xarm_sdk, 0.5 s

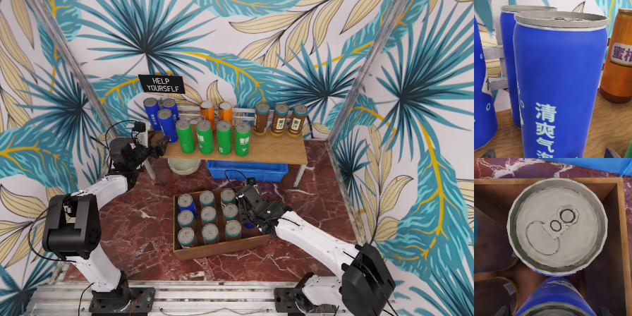R 278 -126 133, 58 9 -81, 17 -99 1, 56. L 530 234 254, 89 -45 -6, -45 -89 3, 69. Camera -98 -59 896, 63 -2 -78, 0 -100 2
right.set_servo_cartesian([278.4, -125.6, 133.0, 179.5, -36.0, 9.8])
right.set_gripper_position(510)
left.set_servo_cartesian([530.3, 234.1, 254.1, 150.4, -86.1, 2.8])
left.set_gripper_position(623)

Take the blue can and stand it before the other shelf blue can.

right.set_servo_cartesian([278.3, -125.0, 181.1, 179.4, -35.9, 9.8])
right.set_gripper_position(395)
left.set_servo_cartesian([442.3, 243.3, 274.0, 140.8, -88.8, 4.4])
left.set_gripper_position(626)
